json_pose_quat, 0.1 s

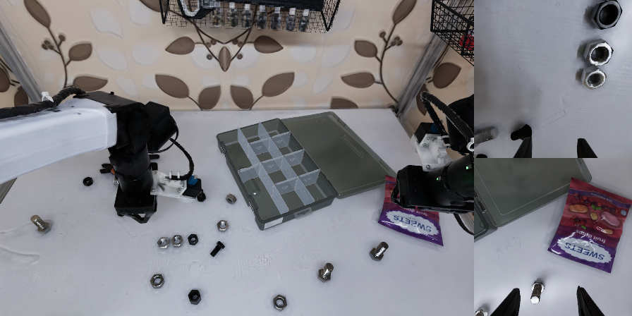R 296 -345 142, 40 -6 -91, -14 -99 0, 49. L 325 167 78, 1 11 -99, -100 -9 -2, 38. Camera 10 -13 571, 68 -2 -74, -3 -100 0
{"right": {"position": [0.296, -0.345, 0.142], "rotation": [0.015, 0.976, -0.068, 0.207], "gripper": 0.049}, "left": {"position": [0.325, 0.167, 0.078], "rotation": [0.043, -0.738, 0.673, 0.035], "gripper": 0.038}}

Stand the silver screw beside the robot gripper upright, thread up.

{"right": {"rotation": [0.014, 0.976, -0.068, 0.206]}, "left": {"position": [0.348, 0.195, 0.084], "rotation": [0.072, -0.654, 0.750, 0.069], "gripper": 0.037}}
